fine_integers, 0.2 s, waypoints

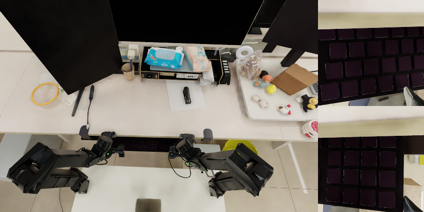R 191 -161 22, 47 19 -86, 2 -98 -21, 89. L 193 197 21, 45 -20 -87, -4 -98 21, 89. Camera -89 -45 980, 50 1 -86, 2 -100 0
19077,-16100,2170,-28467,450,-7096,8940,19315,19749,2106,28484,65,6865,8940

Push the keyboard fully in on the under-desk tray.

19194,-13312,3231,-27331,48,-6615,8934,19599,17104,3251,27276,-388,6546,8936
